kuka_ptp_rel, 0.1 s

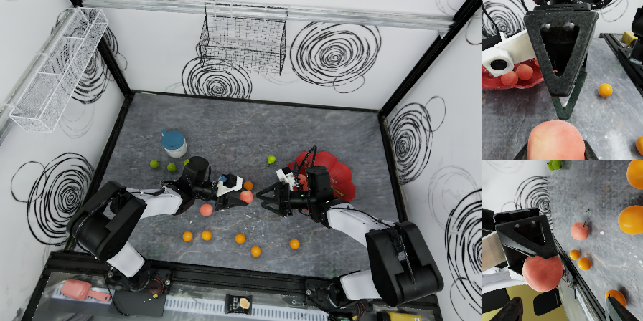R joints 20 90 34 13 -63 55, 247 -58 123, 1 95 -31, -9 -31 -95, 65. L joints -29 97 35 33 58 25, 249 4 123, -1 -96 -27, -100 0 1, 37. Camera -38 4 896, 48 3 -88, 9 -100 2

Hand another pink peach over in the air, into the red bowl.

R: PTP_REL {A1 -0.01, A2 0.17, A3 -0.08, A4 0.28, A5 -0.10, A6 0.34}
R: GRIP(65.5)
L: GRIP(22.3)
